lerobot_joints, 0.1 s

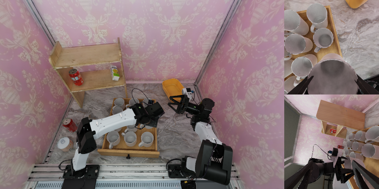R joints -15 74 37 44 -82 83, 308 -219 297, 40 92 2, 22 -8 -97, 94. L joints -63 118 109 -62 -16 -44, 256 -93 167, 40 -16 -90, -28 -96 4, 74. Camera -125 -55 890, 63 0 -77, 0 -100 -1
{"right_j1.pos": -15.1, "right_j2.pos": 73.7, "right_j3.pos": 36.6, "right_j4.pos": 44.2, "right_j5.pos": -82.3, "right_j6.pos": 83.4, "right_grip.pos": 99, "left_j1.pos": -62.6, "left_j2.pos": 118.1, "left_j3.pos": 109.3, "left_j4.pos": -62.1, "left_j5.pos": -16.2, "left_j6.pos": -44.4, "left_grip.pos": 78}

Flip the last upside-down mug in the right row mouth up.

{"right_j1.pos": -15.6, "right_j2.pos": 75.6, "right_j3.pos": 36.3, "right_j4.pos": 42.5, "right_j5.pos": -82.3, "right_j6.pos": 83.7, "right_grip.pos": 100, "left_j1.pos": -62.3, "left_j2.pos": 118.8, "left_j3.pos": 109.1, "left_j4.pos": -62.9, "left_j5.pos": -18.0, "left_j6.pos": -44.0, "left_grip.pos": 66}
